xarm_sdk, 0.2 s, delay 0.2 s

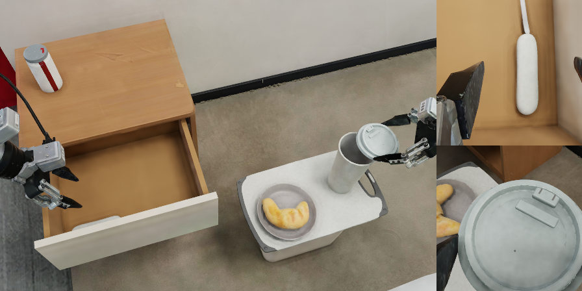R 421 -403 410, 50 57 -65, 76 -65 2, 90. L 530 221 393, -8 -46 -88, -100 4 7, 63. Camera 92 77 1134, 51 -18 -84, -34 -94 0
right.set_servo_cartesian([421.2, -403.4, 410.3, 178.4, -49.2, 50.5])
right.set_gripper_position(751)
left.set_servo_cartesian([530.3, 220.7, 393.1, 175.5, -27.7, -90.4])
left.set_gripper_position(524)

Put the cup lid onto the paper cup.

right.set_servo_cartesian([428.1, -382.8, 396.0, 178.9, -60.3, 49.6])
right.set_gripper_position(662)
left.set_servo_cartesian([530.5, 220.8, 393.1, 175.6, -27.6, -90.4])
left.set_gripper_position(516)
